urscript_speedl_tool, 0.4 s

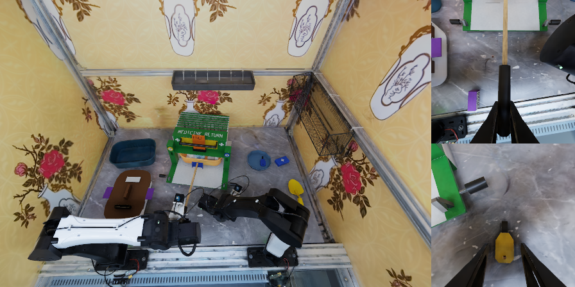R 80 872 342, 28 82 49, 85 2 -52, 51. L -128 745 226, 8 86 50, 99 0 -14, 18. Camera 895, 1 77 64, 100 -1 0

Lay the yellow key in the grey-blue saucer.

speedl(in_tool([-0.001, 0.002, 0.000, 0.00, 0.00, 0.00]), a=5) # right
rq_move(110) # right
speedl(in_tool([0.000, 0.000, 0.000, 0.00, 0.00, 0.00]), a=5) # left
rq_move(255) # left
